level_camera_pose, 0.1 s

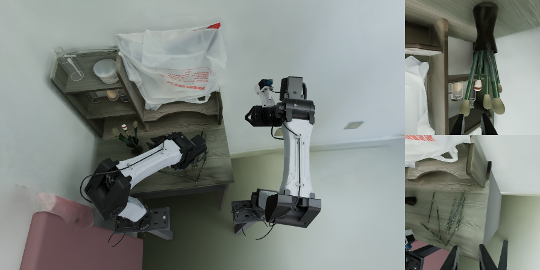R 152 695 434, -46 77 43, 89 40 24, 23. L -210 784 383, -71 42 57, -63 -1 -78, 19. Camera 965, -2 88 47, 100 2 0
R538674358454577543589540524023 L448696346429542557437499422019

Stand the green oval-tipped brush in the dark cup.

R538674358454577543589540524024 L448695344430544556437500422020
